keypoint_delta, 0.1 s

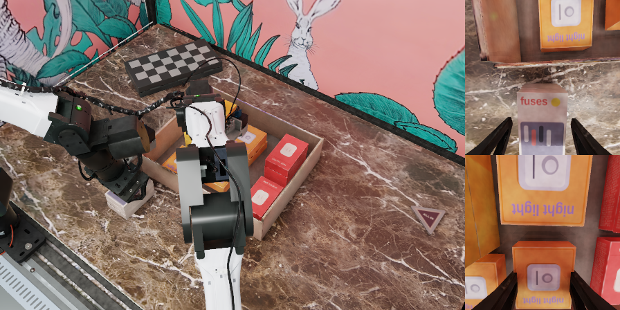R -28 777 614, 17 96 22, 83 -2 -56, 62. L -225 757 556, 17 96 23, 79 0 -61, 75. Camera 813, 0 76 65, 100 0 0

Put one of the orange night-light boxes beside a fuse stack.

R503425482504497502492500509 L500492500505500497498500503
